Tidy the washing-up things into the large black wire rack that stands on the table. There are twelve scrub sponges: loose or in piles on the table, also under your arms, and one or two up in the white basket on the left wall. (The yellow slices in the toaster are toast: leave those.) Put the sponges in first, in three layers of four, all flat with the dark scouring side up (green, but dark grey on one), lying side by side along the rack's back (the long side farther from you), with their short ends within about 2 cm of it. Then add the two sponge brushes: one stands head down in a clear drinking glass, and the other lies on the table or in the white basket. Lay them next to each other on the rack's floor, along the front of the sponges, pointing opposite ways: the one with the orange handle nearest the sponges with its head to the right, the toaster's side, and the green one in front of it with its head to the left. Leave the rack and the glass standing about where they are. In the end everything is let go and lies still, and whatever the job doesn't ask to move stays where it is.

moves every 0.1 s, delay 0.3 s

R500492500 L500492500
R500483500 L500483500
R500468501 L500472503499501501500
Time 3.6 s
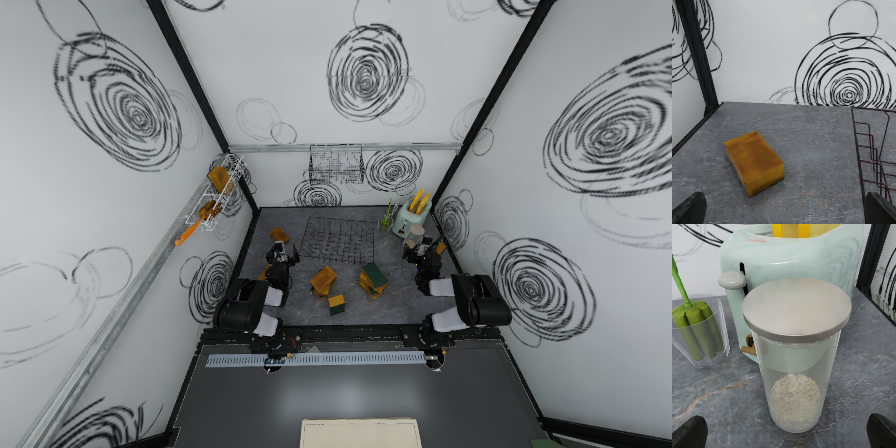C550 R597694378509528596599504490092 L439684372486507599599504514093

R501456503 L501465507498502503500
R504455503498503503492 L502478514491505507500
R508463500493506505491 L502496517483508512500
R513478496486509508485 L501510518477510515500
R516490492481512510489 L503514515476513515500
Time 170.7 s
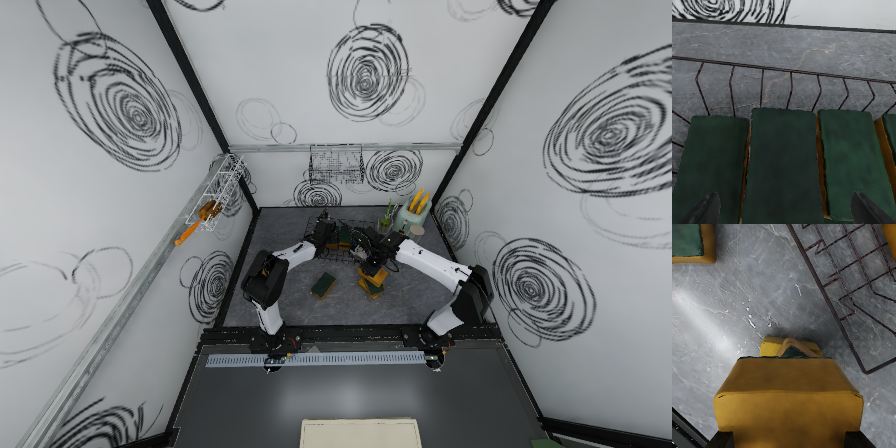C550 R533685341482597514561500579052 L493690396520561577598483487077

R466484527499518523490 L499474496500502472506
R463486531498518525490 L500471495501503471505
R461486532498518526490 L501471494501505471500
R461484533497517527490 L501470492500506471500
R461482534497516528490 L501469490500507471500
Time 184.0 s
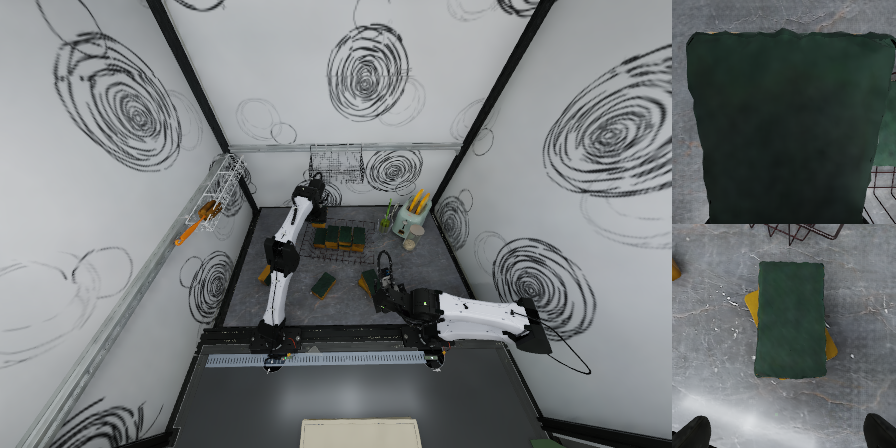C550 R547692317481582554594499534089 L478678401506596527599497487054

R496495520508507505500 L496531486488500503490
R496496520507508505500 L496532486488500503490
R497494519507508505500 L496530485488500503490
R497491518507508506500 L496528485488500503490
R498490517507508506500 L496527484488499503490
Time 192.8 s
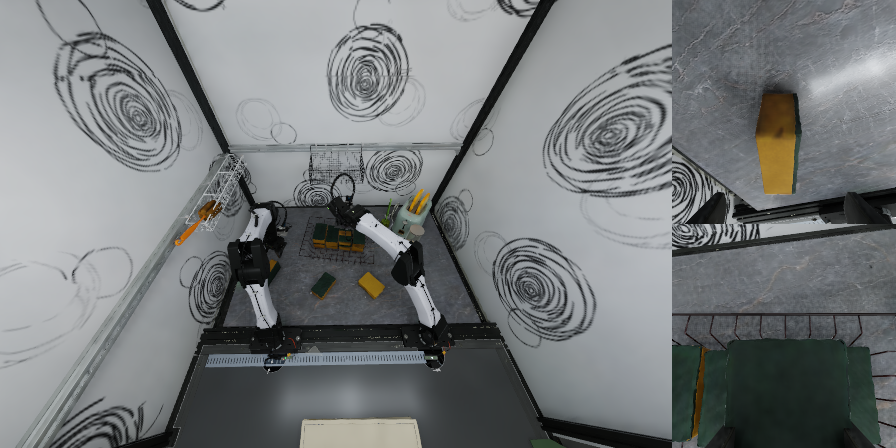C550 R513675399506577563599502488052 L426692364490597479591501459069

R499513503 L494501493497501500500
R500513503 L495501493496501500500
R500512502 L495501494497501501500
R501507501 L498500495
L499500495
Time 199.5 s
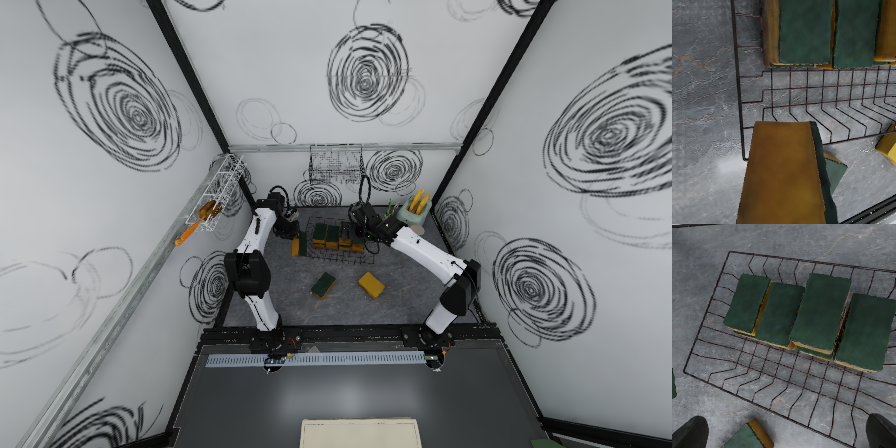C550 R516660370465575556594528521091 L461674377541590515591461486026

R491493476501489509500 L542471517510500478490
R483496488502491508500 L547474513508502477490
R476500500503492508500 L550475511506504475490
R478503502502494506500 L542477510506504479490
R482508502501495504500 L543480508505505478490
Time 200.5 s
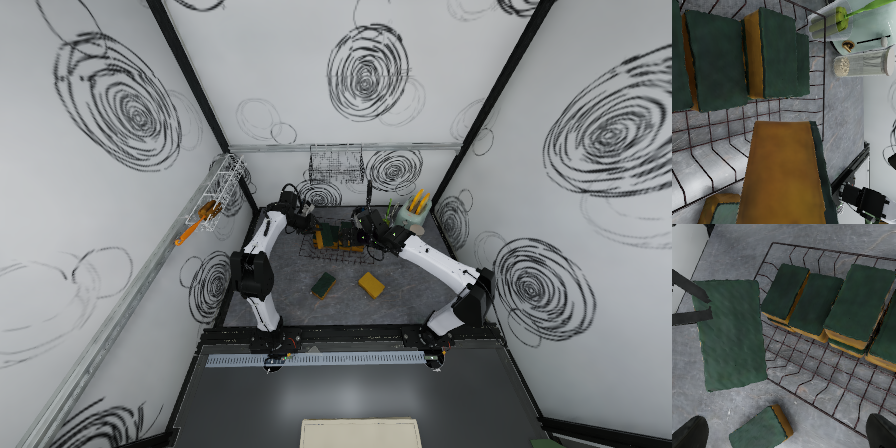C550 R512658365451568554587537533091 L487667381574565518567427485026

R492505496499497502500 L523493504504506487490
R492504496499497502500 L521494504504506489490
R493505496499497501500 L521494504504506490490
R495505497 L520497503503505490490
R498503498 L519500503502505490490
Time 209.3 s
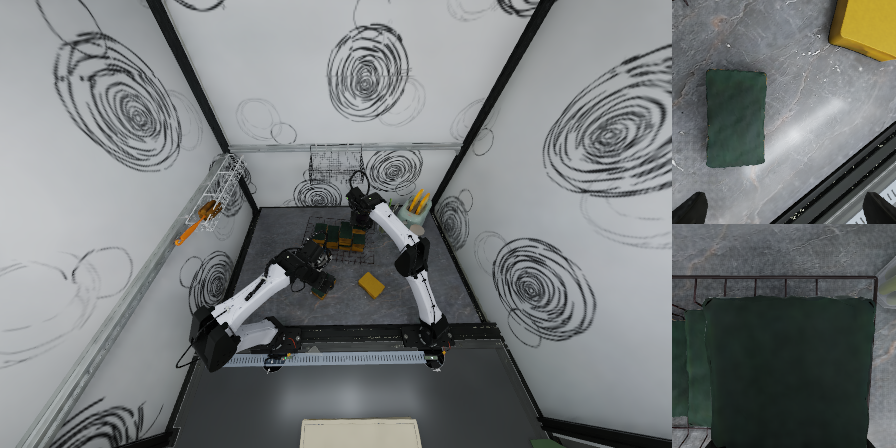C550 R529679397501593537599503488052 L485686325533593515580481444091

R506498493 L491520516508498507500
R504495496 L493518515507498506500
R502491499 L494516514506498505500
R501489501 L495515513506498505500
R500492501 L494514512505498505500
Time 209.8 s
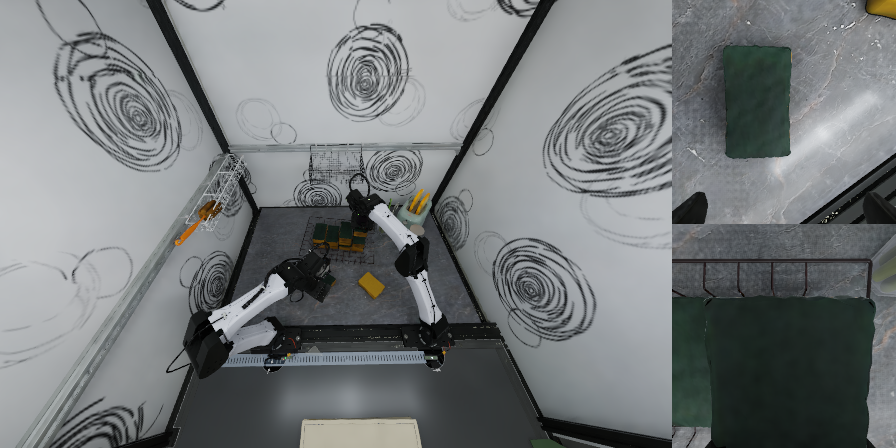C550 R531682395505595532599499487052 L482692324526594521580491441091

R500497501 L494514511505499505500
L493514510505499505500
L493512509504498505500
L492510507504498504500
L492507507504498504500
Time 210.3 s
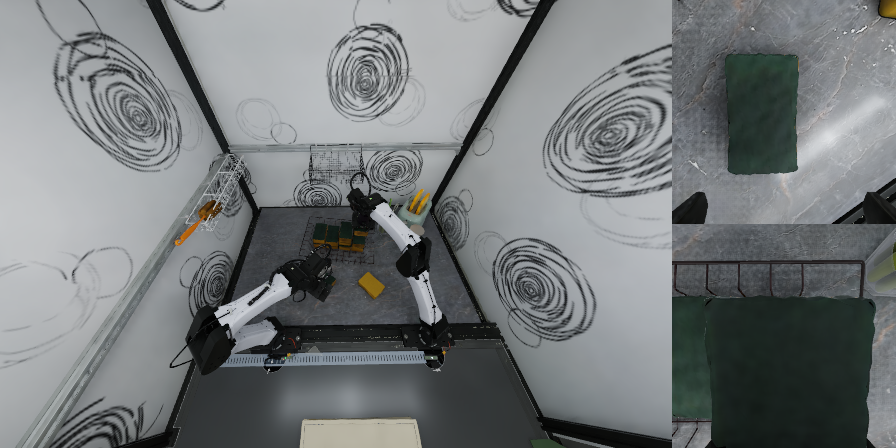C550 R531680394504594533599500487052 L483695326525594523580494440091

L492507506503498504500
L492506506503498504500
L491506506503498504500
L492505505502498504500
L494503503502499503500
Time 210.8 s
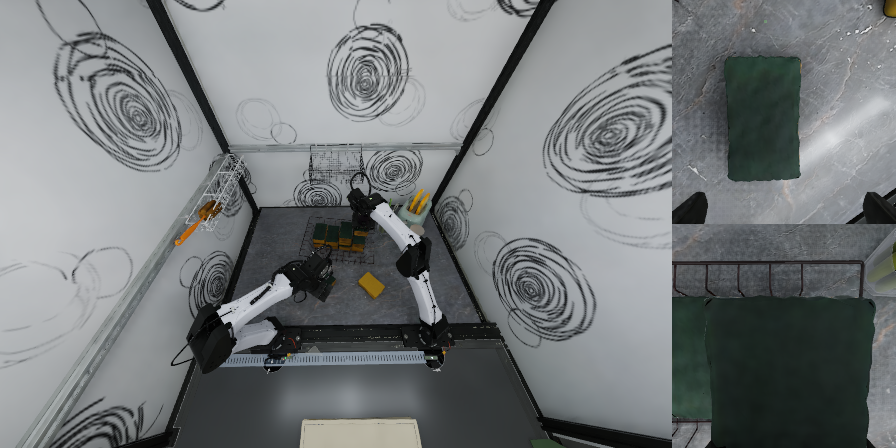C550 R531680394504594533599500487052 L483697327524594524580495440091

L497501502
L498501501
hold
hold
hold
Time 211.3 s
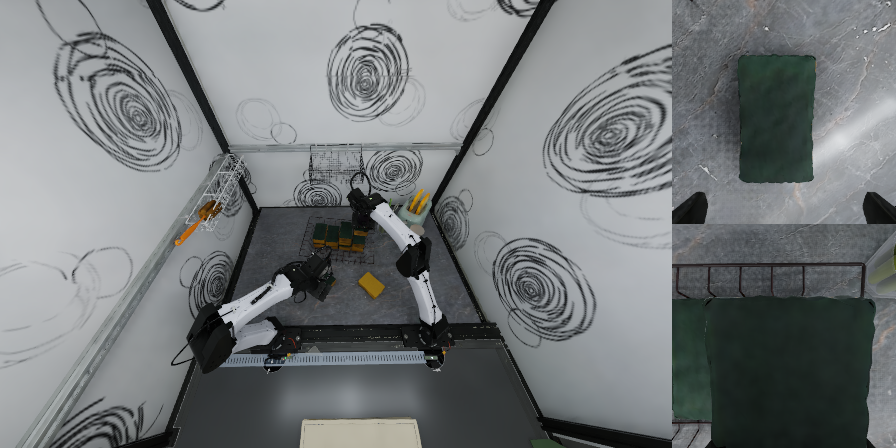C550 R531679395504594534599501487052 L481698328520594527580500440091

hold
R500506502 L500508503
R500513503 L500516507
R500523504 L502527511499499499500
R499529506500499500490 L505534515
R497529507 L509532515
R495527509503499501490 L512528515502500496500
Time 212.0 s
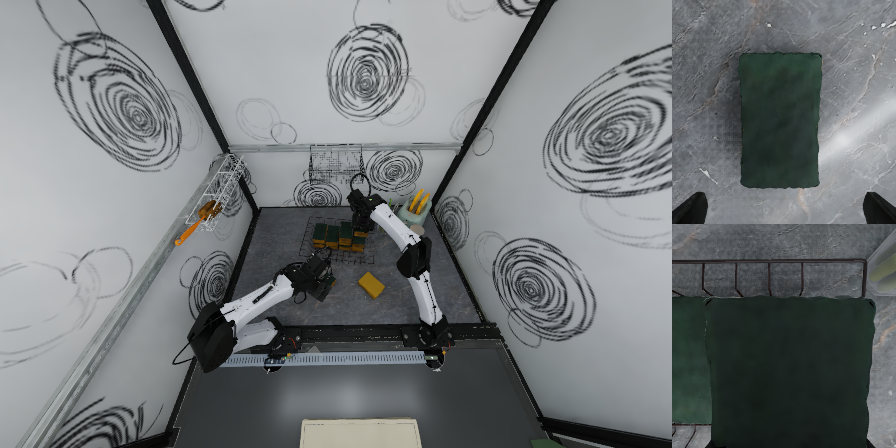C550 R532682394505594533599500487052 L481701329519594527580500440091

R495521508504499502490 L513519514503500495500
R494515507504498502490 L512515513503500495500
R494509507504498502490 L510510511502500496500
R495506507503498502490 L509509509501500497500
R496505505502499501490 L507506506
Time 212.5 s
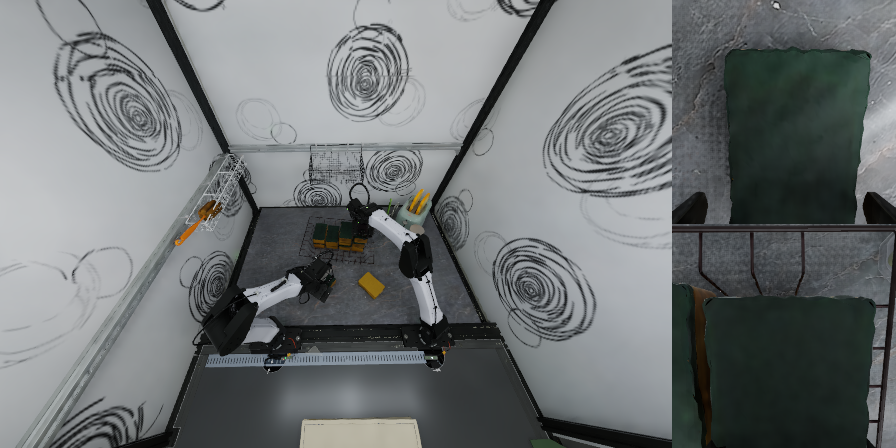C550 R533696394506595531599498486052 L482715332518595526581501441091

R497506503 L505505504
R498505502 L503503502500500498460
R498505501 L502503501499500498460
R499502501500498500514 L501503500499500498460
R499501500500498500514 L501503500499500499464
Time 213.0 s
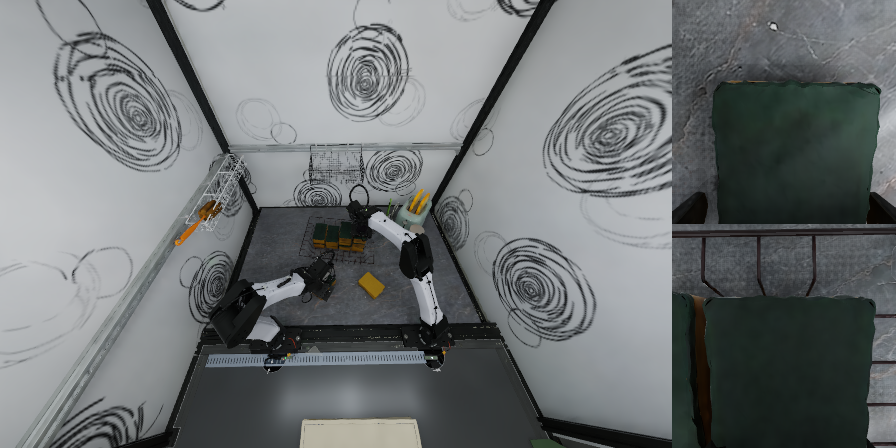C550 R532698396505594533599500486052 L484717335519594528581501441083

R499501500500498500513 L501502499499500499466
R499500500 L501502499498500499465
R499491499 L501493499498500499466
R499483498 L500484499
R499468496 L500469499
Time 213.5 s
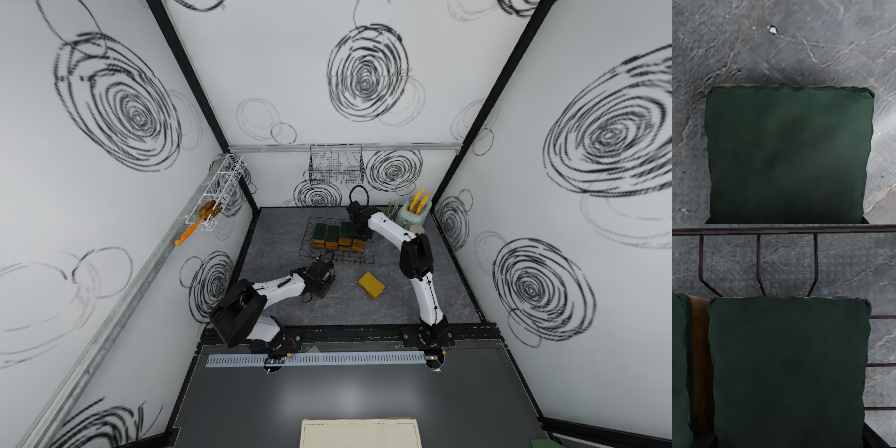C550 R532699396504594533599500486065 L484718335520594528581501441054

R498455496 L500455499
R499458485499495499512 L502446502501499499490
R501470473495491497512 L500447502
R504483463492489495507 L497453501
R502491460491486494513 L497456503498497502490
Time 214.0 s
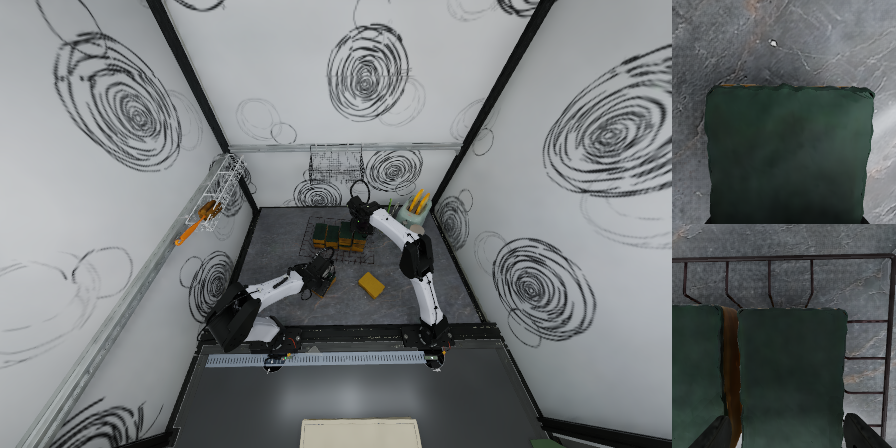C550 R531689397502593536599503486068 L485710336521594528581499441054

R499497456490483495513 L498455507498495502490
R497499457490482495507 L500456510498495501490
R498500458490482496500 L501459515498493502490
R499500459491482497500 L500464517496492502490
R500502458490483497500 L501465518496491503490
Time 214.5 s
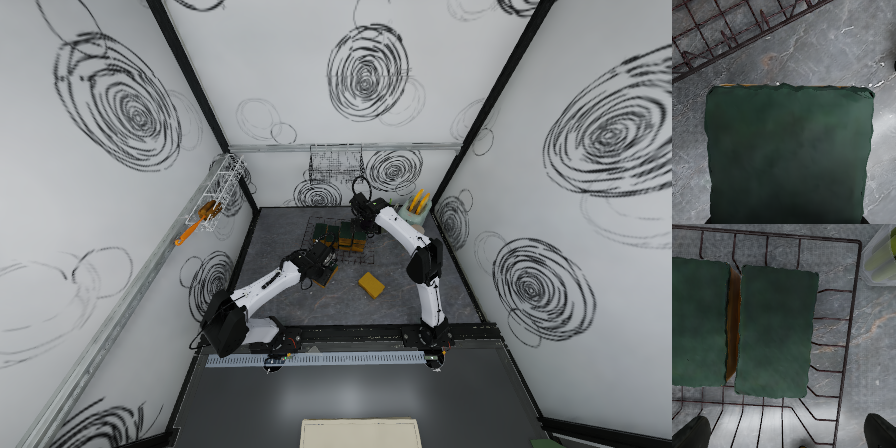C550 R534679385503595532600498499089 L488689341523592531582499442054

R500503458490482497500 L502467521497491502490
R500504458491482498500 L503468523497490502490
R501506458490482497500 L501471525497490503490
R502507457490482498500 L501475529497489503490
R502507458491481498500 L501478531497488503490
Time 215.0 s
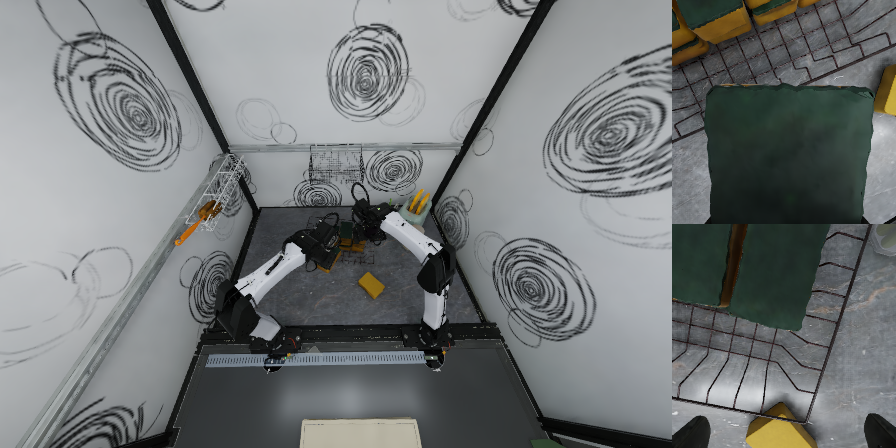C550 R536678372501597526599495514089 L491676350521593531585498448054

R503509459491482498500 L500483529497488503490
R504509459491482498500 L500487531497488503490
R505511458490482499500 L499491533498488503490
R505512460490483499500 L499493531498488503490
R506513460490482499500 L498499533498488503490
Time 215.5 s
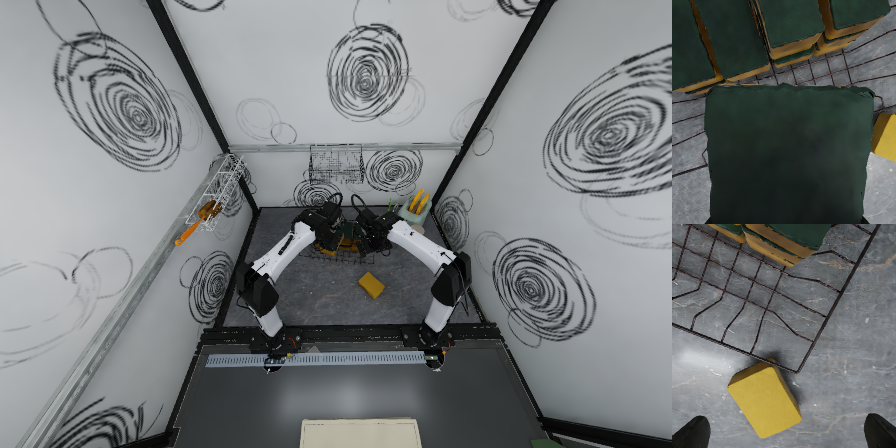C550 R540679356501598518594493534089 L496667366517593531591497458054

R506514459491482499500 L497503534497487503490
R506515460491482499500 L496505533498488503490
R506516461491482499500 L494511533498487503490
R505517465491483500500 L493514529497488503490
R505518467491484500500 L493514528498488502490
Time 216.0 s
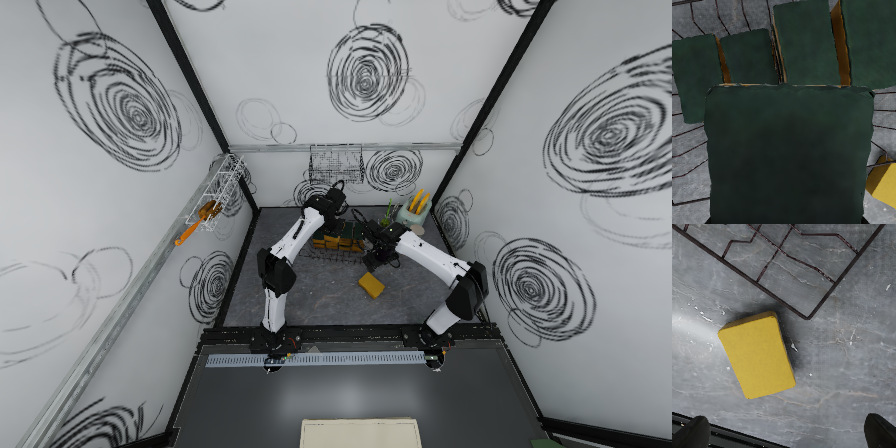C550 R544682343501599510587494549089 L498667381513594532595498468054

R503514474492487500500 L492512520498490502490
R498516482494490501500 L492512513499492502490
R495517489495492501500 L493510510500493502490
R494519492495494501500 L495509510501494502490
R493517494496495501500 L496511512501495501490
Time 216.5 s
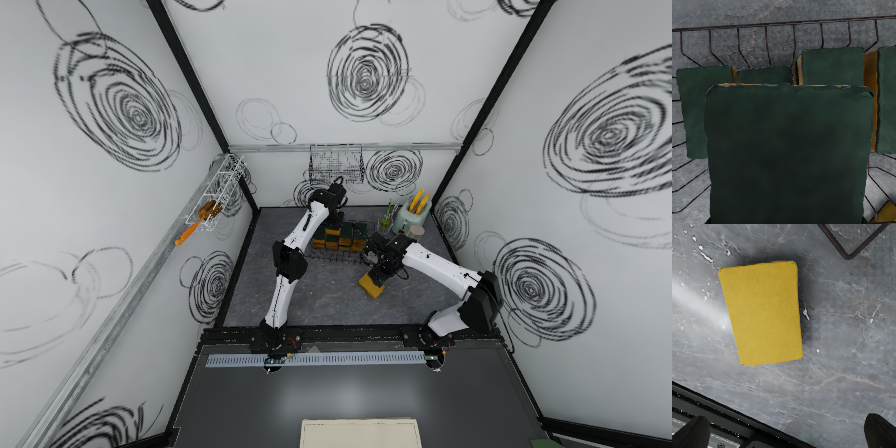C550 R549687332501600505579496561089 L498673393509594532598498479054

R493515494496495501500 L497512512501495501490
R493515494495495501500 L497510511501496501490
R493514493495496500500 L497509510501496501490
R494514493495496500500 L497510509501496501490
R495515493495496500500 L497510509501496501490
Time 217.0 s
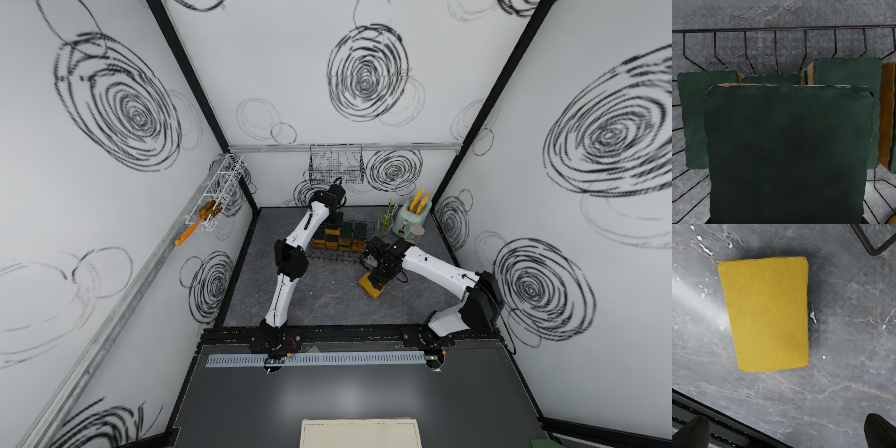C550 R549693331500600505577497564089 L497677397508594532598498482054

R495514493495496499500 L497508508501496501490
R495511493495496499500 L497505506501496501490
R495508493495496499500 L497505504500496502490
R496508493494497499500 L497504503500497502490
R497508492494497499500 L496503503500497502490
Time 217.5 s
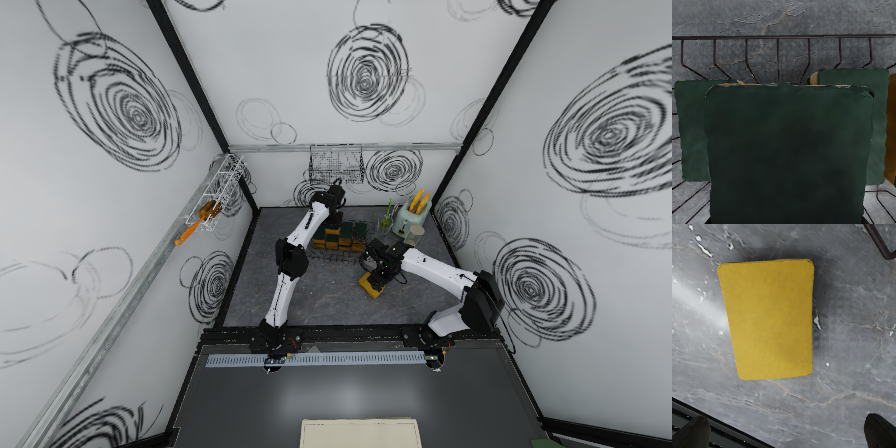C550 R548695331499600505576497565089 L497679398508594533599498483054

R498507493495497499500 L497501502501497501490
R499504495496498499500 L497498502501497501490
R500502496497499499500 L498497501
R501501497 L499497501
R501500498 L499499499
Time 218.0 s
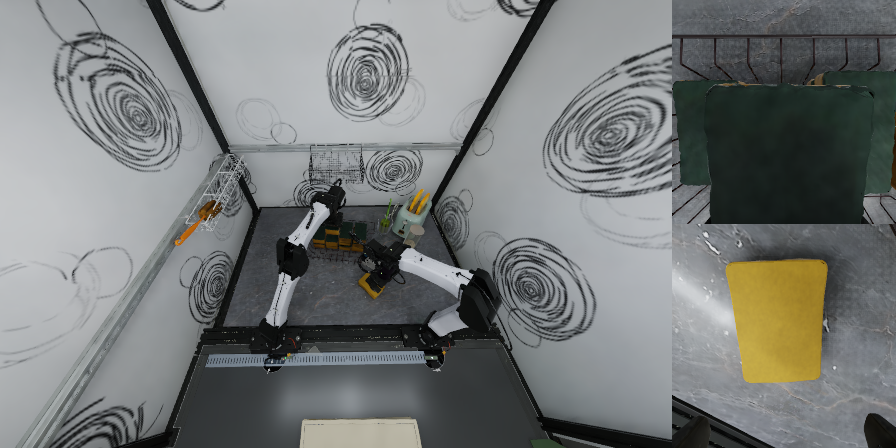C550 R547696330499600502575499566089 L497681399506594532599499485054

L499501498
L499502498
L499502498
L500502498
L500502499
